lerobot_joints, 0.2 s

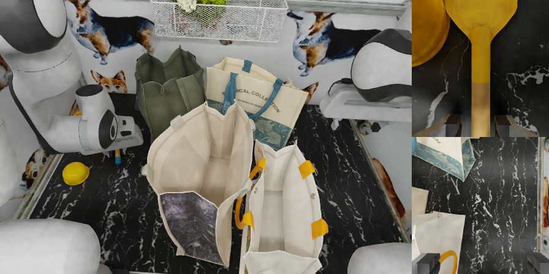R joints -1 -38 0 -158 -1 120 45, 329 -309 316, -1 0 -100, 0 -100 0, 78. L joints 5 26 1 -147 -4 173 36, 424 354 16, 0 0 -100, 31 -95 0, 30. Camera -67 31 717, 64 1 -77, 5 -100 3
{"right_j1.pos": -0.5, "right_j2.pos": -37.9, "right_j3.pos": -0.3, "right_j4.pos": -158.5, "right_j5.pos": -0.5, "right_j6.pos": 120.0, "right_j7.pos": 44.6, "right_grip.pos": 100, "left_j1.pos": 4.6, "left_j2.pos": 25.7, "left_j3.pos": 1.5, "left_j4.pos": -147.4, "left_j5.pos": -3.8, "left_j6.pos": 172.9, "left_j7.pos": 36.3, "left_grip.pos": 39}

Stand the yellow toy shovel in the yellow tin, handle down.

{"right_j1.pos": -0.5, "right_j2.pos": -37.9, "right_j3.pos": -0.3, "right_j4.pos": -158.5, "right_j5.pos": -0.5, "right_j6.pos": 120.0, "right_j7.pos": 44.6, "right_grip.pos": 100, "left_j1.pos": 4.2, "left_j2.pos": 26.5, "left_j3.pos": 1.4, "left_j4.pos": -146.9, "left_j5.pos": -4.2, "left_j6.pos": 173.3, "left_j7.pos": 36.3, "left_grip.pos": 29}
